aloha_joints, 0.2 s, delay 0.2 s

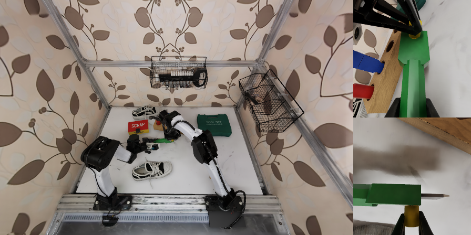R joints 38 135 121 -74 1 27, 366 -14 79, 4 2 -100, 19 -98 -2, 17. L joints -18 110 31 51 32 66, 363 95 53, 56 -73 -39, -69 -15 -71, 28. Camera -123 -57 912, 63 1 -77, 1 -100 -1
[-0.315, 1.918, 0.544, 0.896, 0.552, 1.152, 0.30, 0.669, 2.349, 2.112, -1.297, 0.011, 0.478, 0.18]

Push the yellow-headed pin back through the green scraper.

[-0.313, 1.924, 0.541, 0.914, 0.564, 1.152, 0.00, 0.667, 2.348, 2.113, -1.299, 0.011, 0.476, 0.36]
